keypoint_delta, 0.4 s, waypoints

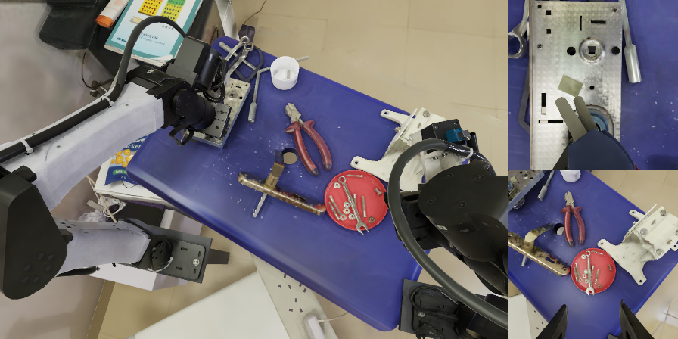R 172 444 95, -16 82 55, 98 6 20, 46. L -148 594 299, 9 96 28, 94 1 -34, 27. Camera 664, -10 95 30, 99 10 0

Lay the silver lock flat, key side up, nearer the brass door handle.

R500500500505500501496500499 L501460503482496518532498499
